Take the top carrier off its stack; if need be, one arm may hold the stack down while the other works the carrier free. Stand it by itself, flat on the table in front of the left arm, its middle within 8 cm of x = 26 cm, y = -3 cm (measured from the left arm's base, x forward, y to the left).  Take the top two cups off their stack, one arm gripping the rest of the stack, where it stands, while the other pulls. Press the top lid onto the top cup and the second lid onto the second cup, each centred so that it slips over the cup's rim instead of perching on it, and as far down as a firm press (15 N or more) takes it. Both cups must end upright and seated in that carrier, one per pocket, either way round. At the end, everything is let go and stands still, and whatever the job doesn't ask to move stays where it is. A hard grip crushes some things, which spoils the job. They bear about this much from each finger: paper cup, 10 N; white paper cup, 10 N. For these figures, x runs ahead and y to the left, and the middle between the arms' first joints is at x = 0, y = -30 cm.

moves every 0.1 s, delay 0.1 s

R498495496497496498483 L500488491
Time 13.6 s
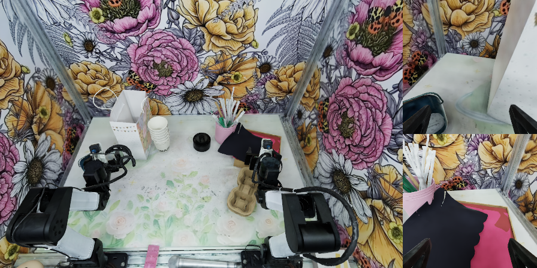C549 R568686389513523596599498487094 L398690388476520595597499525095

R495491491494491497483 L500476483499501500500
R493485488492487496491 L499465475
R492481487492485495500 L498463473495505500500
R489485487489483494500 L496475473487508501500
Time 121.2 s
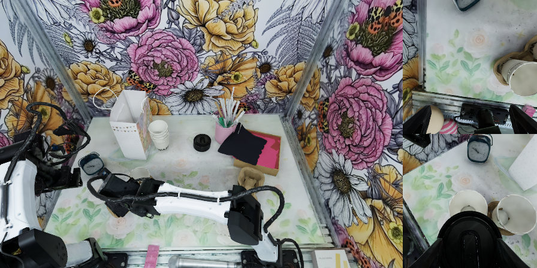C549 R432675334446573542560498580066 L385669337495599516598502517094

R491497502500498503490
R493496502499498503490
R493496501499498503490
R493496501499498503490
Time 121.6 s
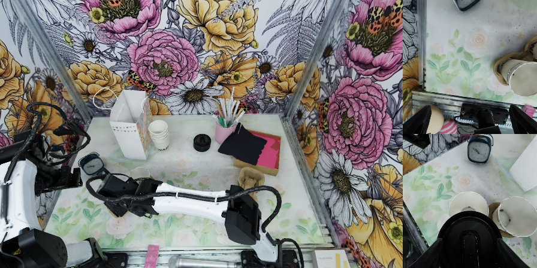C549 R431675334446573542560498580066 L385669337495599516598502517094

R494497500499498502490
R494498500499498502490
R494499500
R495500500
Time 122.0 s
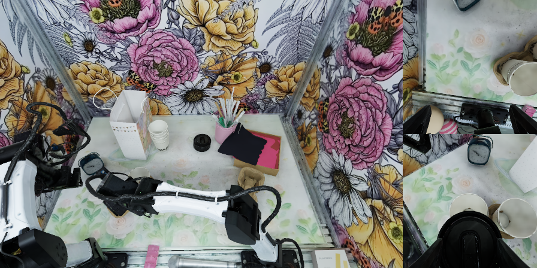C549 R430674335446573542560499580066 L385669337495599516598502517094

R495500500
R495499500
R495499500
R495500500
R495500500
R495500500
R495500500
R495499500
R495499500
R496498500
R497498499
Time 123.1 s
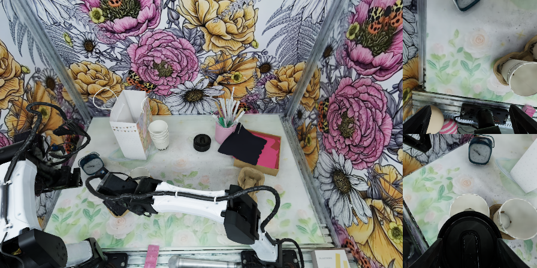C549 R430675335445573541560499580066 L385669337495599516598502517094

R497498500
R497497500
R497498500
R497497500
R497498500
R491498506501499503490
R485499511501499504490
R481501515501499505490
R481502516501499505490
R483502512501499505490
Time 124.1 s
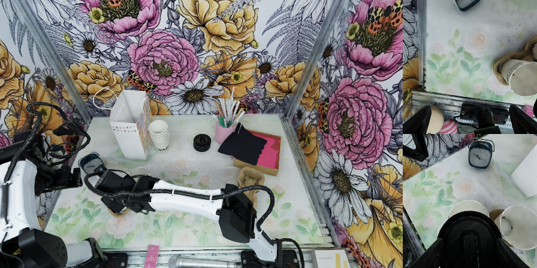C549 R426676338444572542560500580066 L385669337495599516598502517094

R484500510501499505490
R487501506501499504490
R489502505500499502490
R492502503
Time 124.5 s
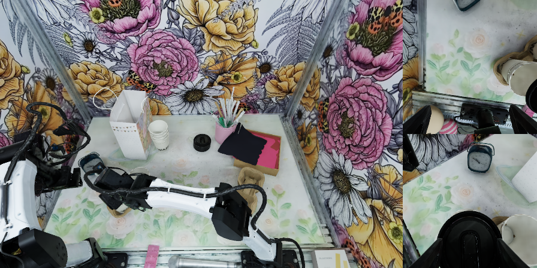C549 R423678341443570542560501580066 L385669337495599516598502517094

R494503502
R497506501
R497508500499499499490
R497511500
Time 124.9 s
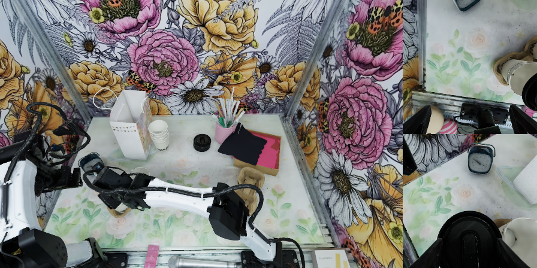C549 R422679342442570542560501580066 L385669337495599516598502517094

R498511500
R499507500
R499502500
R499502500
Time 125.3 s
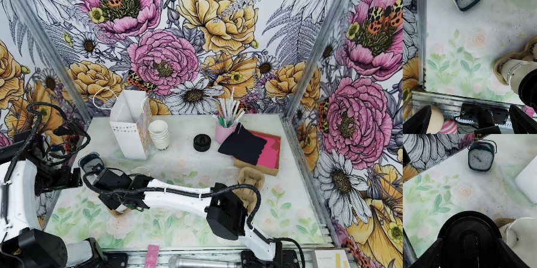C549 R421681342443571542560501580066 L385669337495599516598502517094

R499502500
R499502500
R499502500
R499502500
R500502500
R500503499
R501503499
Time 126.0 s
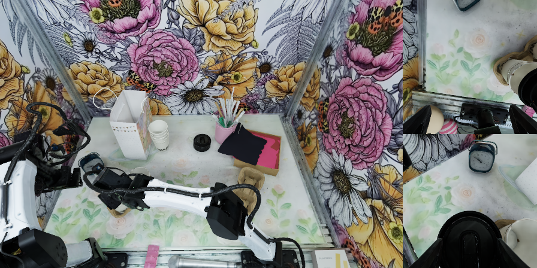C549 R421681342442570541559501581066 L385669337495599516598502517094

R501503499
R501504499
R501504499
R502504499
R502504499
R502504499
R501503499
R501503499
R501503499
R501503499
R501503499
R501503499
R501503499
R501502500
hold
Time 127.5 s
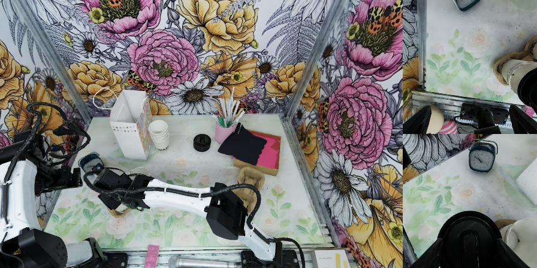C549 R421681342442571541559501581066 L385669337495599516598502517094

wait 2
R500504500
R499507500500500499490
R499507500
R498508501
R497508501500500499490
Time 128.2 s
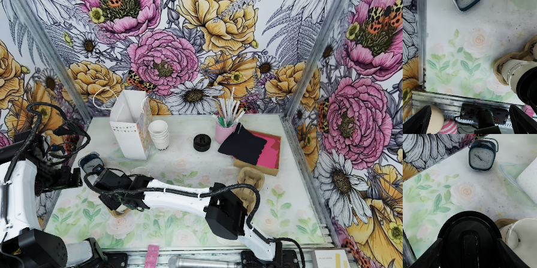C549 R421683342443571541559501581066 L385669337495599516598502517094

R496508501
R496508501
R496505501500500499490
R496501501
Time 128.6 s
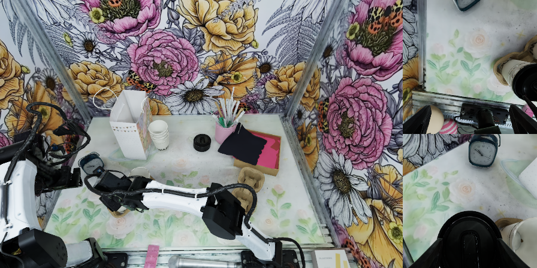C549 R420686342444573541559500581066 L385669337495599516598502517094

R497498501
R498497501
R498497501
R498497501
R498497501
R498497501
R498496501
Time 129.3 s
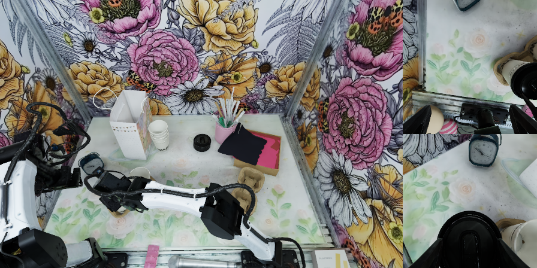C549 R420687342444573540559500581066 L385669337495599516598502517094

R499497500
R500497500
R501497500
R501497500
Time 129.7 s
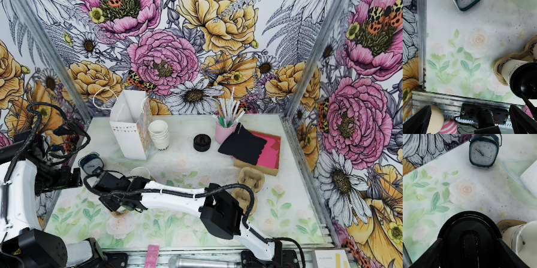C549 R419687342444573541559500581066 L385669337495599516598502517094

R501497500
R501497500
R501497500
R501497500
R501497500
R501497500
R500497500
R500497500
R500497500
R500497500
R500497500
R500497500
R500497500
R500497500
R500497500500500501518 L500500500500500500488
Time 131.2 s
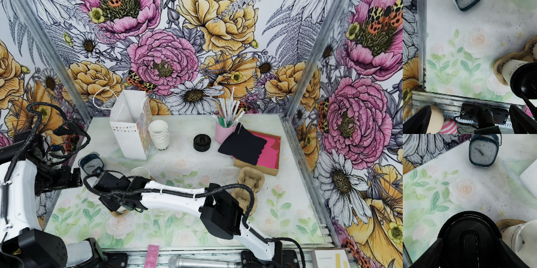C549 R420687342445573540559500581066 L385669337495599516598502517094

R500497500500500501518 L500500500500500500488
R500497500500500501514 L500500500500500500493
R500497500
R500497500
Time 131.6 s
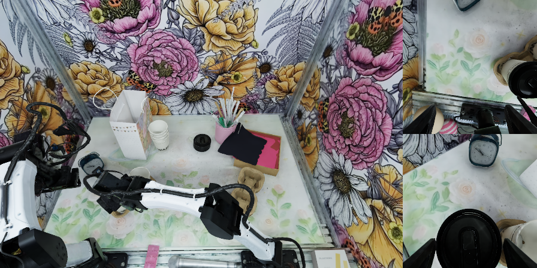C549 R420687342445573540559500581083 L385669337495599516598502517083

R500497500
R500491500
R500485500501500503500
R501473499502500505500
R503462499502500507500
R512451500502502507500
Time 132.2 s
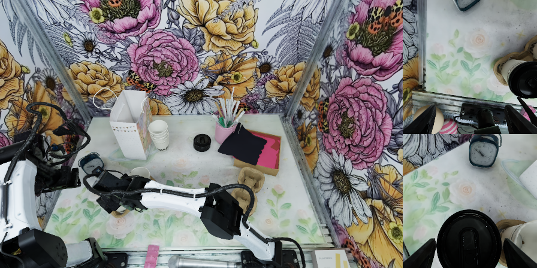C549 R420686342444572541559500581083 L385669337495599516598502517083

R521443501502503506500
R526447503501505504500
R533468513500508502500 L514502501499504499500
R538489522500511500500 L527504501498508499500
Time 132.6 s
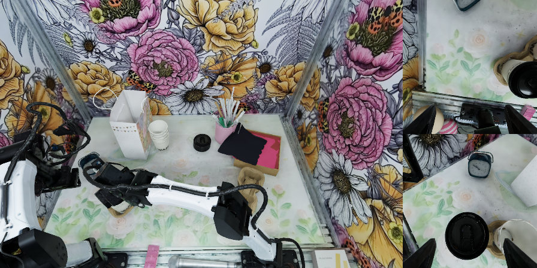C549 R423672343440568542560503580083 L385669338495599516598502517083

R543504529499514498500 L539506501497511499500
R542509532499515499500 L542509498496512499500
R538504532500515501500 L541510496494510500500
R537500530501515502500 L540511496494509500500
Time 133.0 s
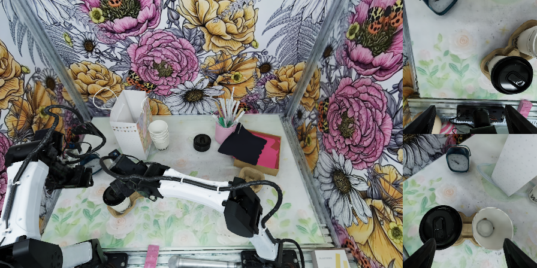C549 R436675351448571547569501573083 L397670340498599516600501502083

R524493521502511504500 L526509495495505500500
R524493521502511504500 L524511495495504500500
R527495523502511503500 L526513496495505500500
R534499527502513502500 L535516497494509500500
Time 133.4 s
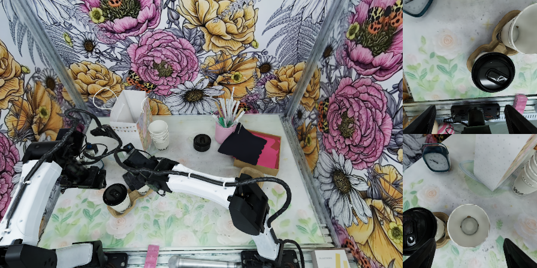C549 R444676358454572552576502565083 L408671340500599513600501492083

R528497523502511502500 L525514498495506500500
R528497523502511503500 L516523500496502501500
R528497523502511503500 L511532501497501501500
R534500526502513502500 L512541501497502501500
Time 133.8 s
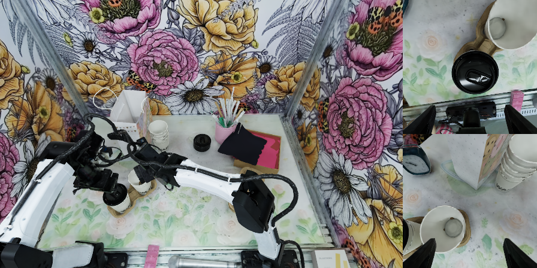C549 R453679366460572556582501557083 L416676339501600509599501484083

R526497521502511502500 L509529503
R528497522502511502500 L505515505
R529498522502512502500 L502505506
R535501526501513502500 L501504503
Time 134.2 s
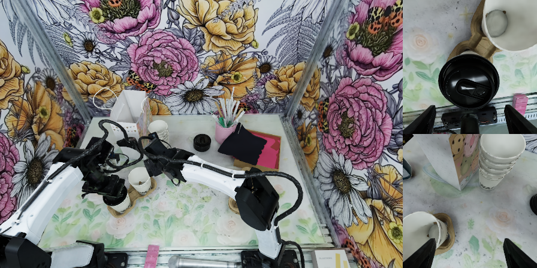C549 R461681373465572560587501549083 L419683339501600507598500482083

R528499520502511502500 L501505501
R529499521502511502500 L501505499
R529499521502511502500 L500505499
R534500525502513501500 L500505498
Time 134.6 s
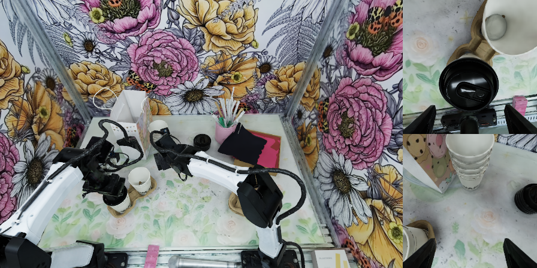C549 R470683381472573563592502539083 L419683339501600509598500482083

R527498519502511501500 L500505498
R529499521502511501500 L500505498
R530502521502511501500 L500505498
R535505525501513500500 L500505498
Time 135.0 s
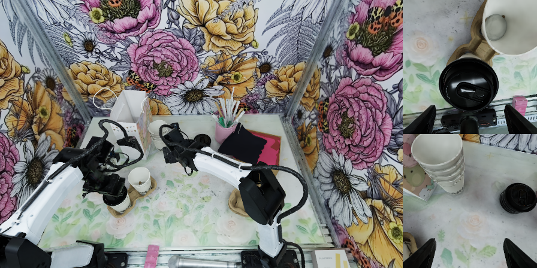C549 R479684388478572565595502530083 L419683340501600509598500482083

R528504519501511500500 L500504498
R528506520501511500500 L500503499
R528509521501511499500 L500502500
R533512526500513499500 L500502500
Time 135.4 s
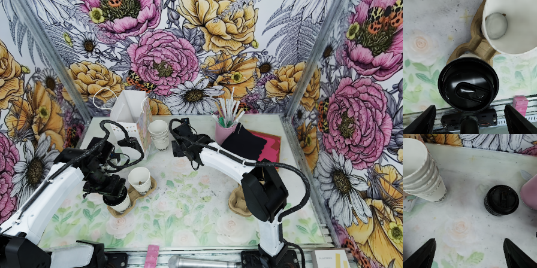C549 R488684395484572568598503520083 L419684339501600508598501482083

R526513520500510499500 L500502500
R525518524499510498500 L500502500
R521518527500509499500
R522520530500509499500
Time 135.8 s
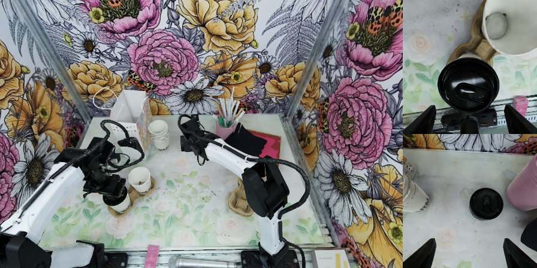C549 R497687402491573568599502511083 L419684339500600508598501482083

R518515525501507499500
R513513523501505500500
R505511520502503500500
R502512520
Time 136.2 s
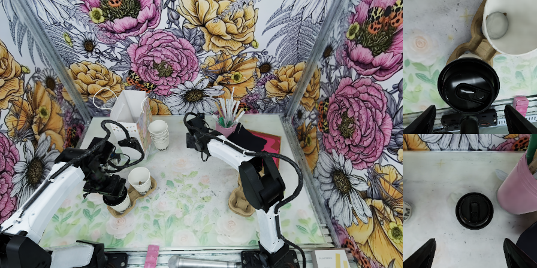C549 R503692409496573568600502504083 L419684339500600508598501482083

R501514517
R503513515
R502510513
R500509512
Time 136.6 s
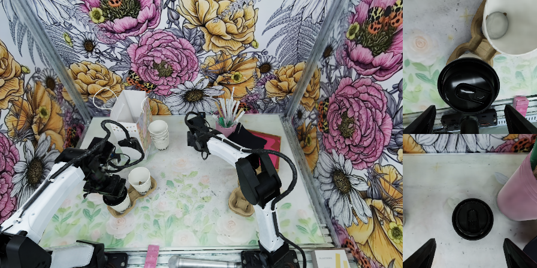C549 R504695413498573569600501502083 L419685339500600508598501482083

R499509511
R499510510
R500511510
R499509508
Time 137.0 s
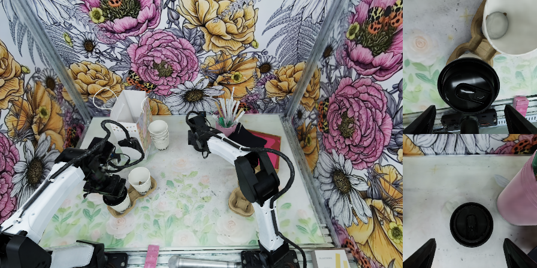C549 R504696416497572569600502502083 L419685339500600508598501482083

R498507506
R498506503
R498505503
R498505503
R498506502
R498506502
R498506502
R498506502
R498506502
R499506502
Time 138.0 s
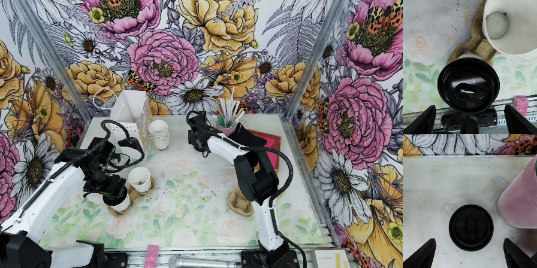C549 R504697417497572569600502502083 L419685339500600508598501482083

R499504501
hold
hold
hold
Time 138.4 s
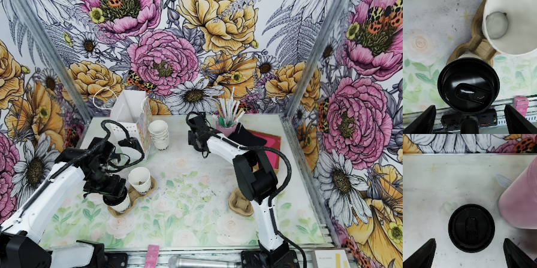C549 R504698417497572569600501503083 L419685339500600508598501482083

R501509507 L498505500
R502519513 L497509500
R502525516 L497513501
R503527515 L499513503
R501518511 L499510504
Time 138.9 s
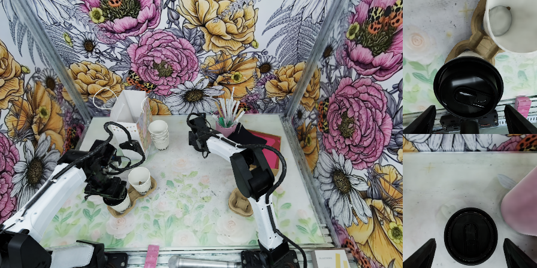C549 R505704421498573569600501502083 L419688338500600505598501482083

R499509509 L499508505503500499500
R498501507 L499508501500500500500
R498498505 L498511496497500500500
R499499503 L496517489493500501500
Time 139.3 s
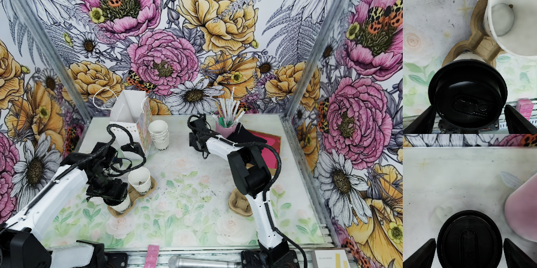C549 R504708423497573569600501503083 L419691338500600505598501482083

L495523483489500502500
L493528477485500503500
R501502500 L491533471481500504500
L491534467479500505500
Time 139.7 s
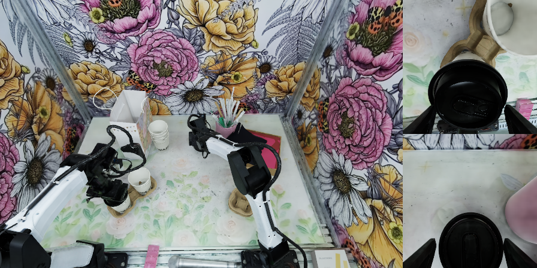C549 R504707423497572569600502503083 L419691338501600505598500482083

L490537463476500505500
L490536463477500505500
L490536463477501505500
L490535463477501505500
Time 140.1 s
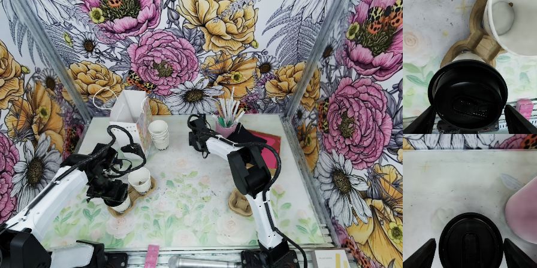C549 R504707423497572569600502503083 L419692338501600505598500482083

L490533463477500505500
L491532463478500505500
L492531464478499504500
L495523473483499502500
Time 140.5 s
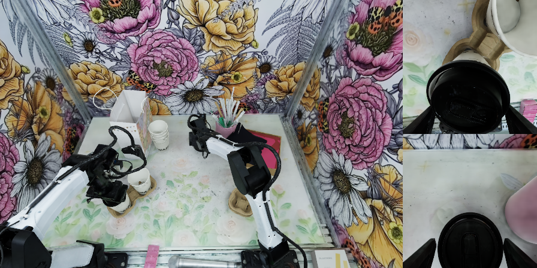C549 R504708423497572569600501503083 L418693337498600504598502481084

L498516483489499500500
L503507494495499497500
L513497506503500491500
L516489512507501490500
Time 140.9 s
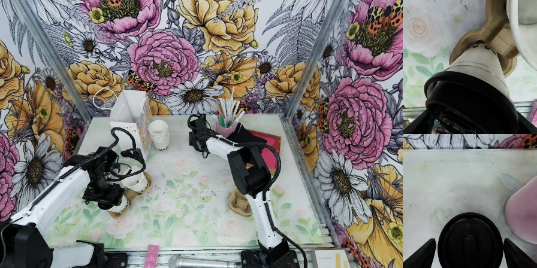C549 R504708423497572569600501503083 L414695335490599499598510482083

L517482518511501489500
L516480518505500491500
L512479516500499494500
L508483515497499496500
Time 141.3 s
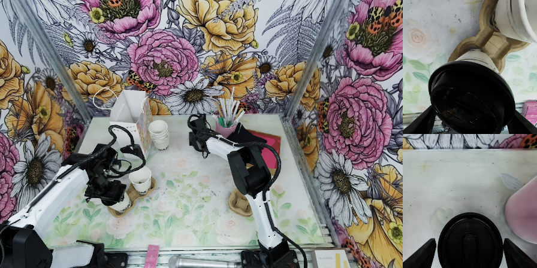C549 R504708423497572569600501503083 L417692339496600504598504483083

L506491511497499498500
L504498505498500498500
L503501502
L502505499498500498500
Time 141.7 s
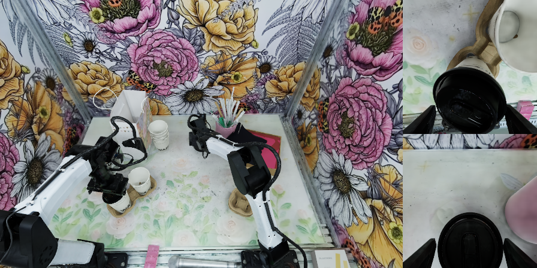C549 R504708423497572569600501503083 L418690342497600501599503483083

L502510497496500499500
L501510497496500499500
L501506498
L502496503502500498500
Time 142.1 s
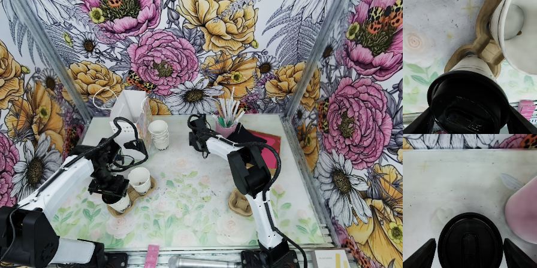C549 R504708423497572569600501503083 L418693341497600497599503483083

L503489505505500498500
L503483505504500498500
L502477505504500498500
L500464504506500497500
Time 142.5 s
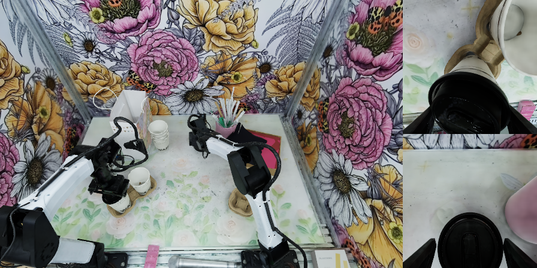C549 R504708423497572569600501503083 L418692342497600498599503483083

L497455499507499497500
L495450496508499497500
L482458492507496498500
L469469488505492499500
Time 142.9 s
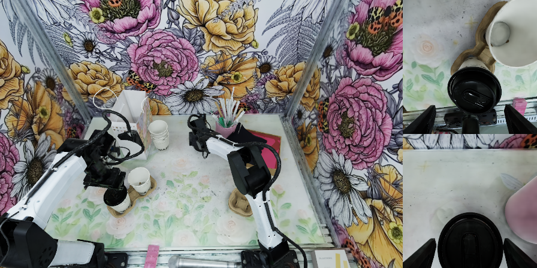C549 R504708423497572569600501503083 L417680344499600507599502485083

L462479486503490499500
L460482488503490499500
L461482491505491499500
L464483493505492499500
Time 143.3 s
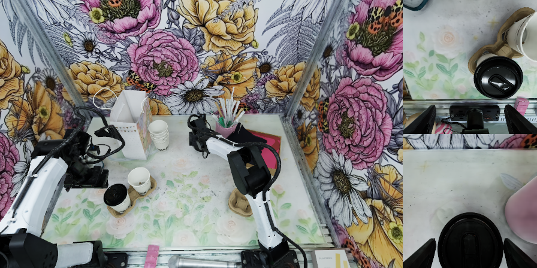C549 R504708423497572569600501503083 L404675341497600509600503500083

L476486495505496499500
L482486496505498499500
L484487497505498499500
L484486498505497499500
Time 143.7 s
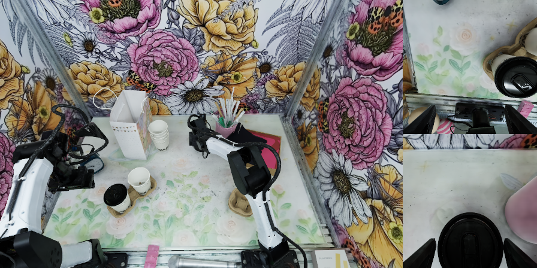C549 R504708423497572569600501503083 L394673339496599510600503509083

L485487498505497500500
L489488499505499500500
L491490499504499499500
L492489500505499499500
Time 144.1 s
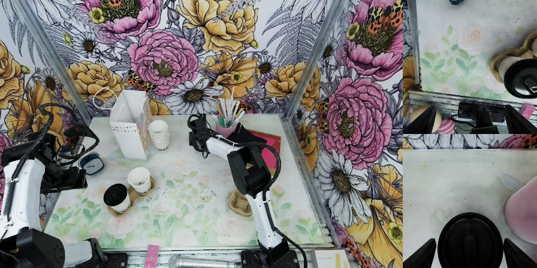C549 R504708423497572569600501503083 L389672338495599511599503515083

L492489501505499499500
L493490501504499499500
L493490501504500500500
L496491502504500500500
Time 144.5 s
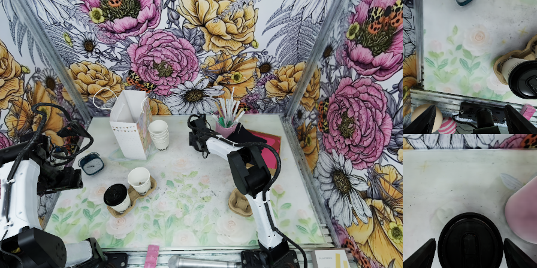C549 R504708423497572569600501503083 L386671337495599513598503518083

L499492502503501499500
L500493503503501499500
L500493503503501499500
L500493503503501499500
L500493503503501499500
L500493502503501499500
L500493502503501499500
L500493502503501499500
L500493503503501499500
L500493503
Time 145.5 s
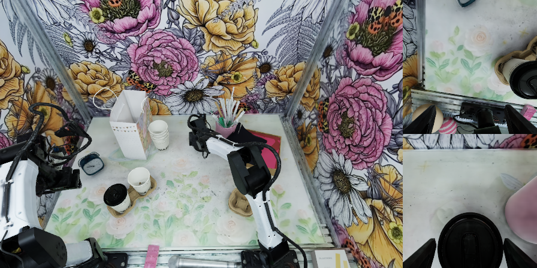C549 R504708423497572569600501503083 L385671337495599513598503518083

L500494502
L501496501
L501496501
L501496501
L501496501
L501496501
L500496501
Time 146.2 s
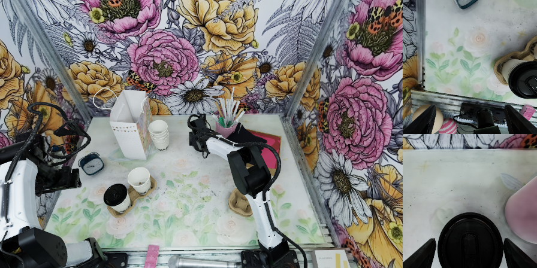C549 R504708423497572569600501503083 L385670337495599514598502518083

L500497501
hold
hold
hold
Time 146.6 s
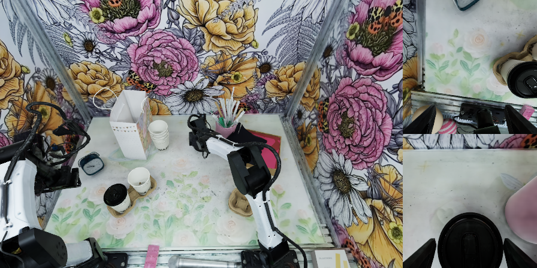C549 R504708423497572569600501503083 L385669338496599515598501518083

L515501501499505500500
L530504502498509500500
L536505501497511500500
L539507498496511501500
L538509495495509501500
